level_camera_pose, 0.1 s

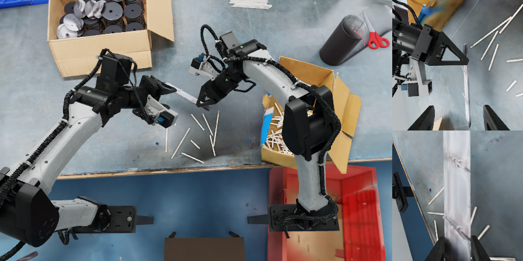R 13 759 365, -64 72 -26, 45 63 64, 29. L -82 670 334, 71 64 29, -40 71 -58, 54. Camera 849, -1 94 33, 100 1 0
R503690341436572474545563564029 L480668333571564529460571442054

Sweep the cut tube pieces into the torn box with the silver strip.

R501682337429564471540571558000 L481670335571564529460571441054
